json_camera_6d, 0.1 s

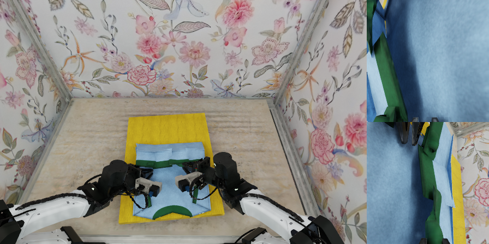R 9 164 813, -76 -17 62, -5 -94 -32, 12. L -128 194 844, 61 -13 78, -12 96 26, 11. Camera 877, 0 -64 -77
{"right": {"position": [0.009, 0.164, 0.813], "rotation": [-0.644, 0.281, -0.711, -0.054, -0.945, -0.324], "gripper": 0.012}, "left": {"position": [-0.128, 0.194, 0.844], "rotation": [0.784, 0.256, -0.566, -0.124, 0.957, 0.262], "gripper": 0.011}}

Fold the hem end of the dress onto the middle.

{"right": {"position": [0.009, 0.177, 0.817], "rotation": [-0.647, 0.319, -0.693, -0.020, -0.915, -0.403], "gripper": 0.010}, "left": {"position": [-0.115, 0.180, 0.819], "rotation": [0.725, 0.280, -0.629, -0.002, 0.915, 0.404], "gripper": 0.010}}
